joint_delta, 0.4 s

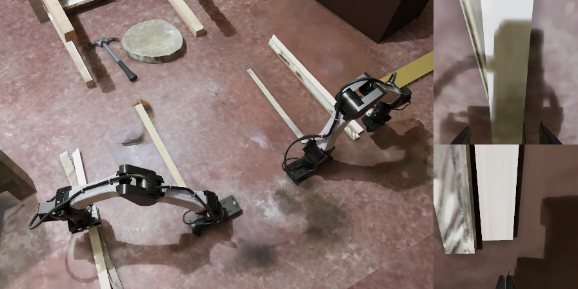R joints -90 100 63 -51 1 -92, -2 -524 49, 0 -4 -100, 3 -100 4, 0. L joints 67 133 110 -68 1 75, 174 635 42, 0 0 -100, -14 -99 0, 57. Camera -378 419 1292, 44 -24 -87, -49 -87 0

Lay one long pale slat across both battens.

R500541467552501500500 L500501475526500499499
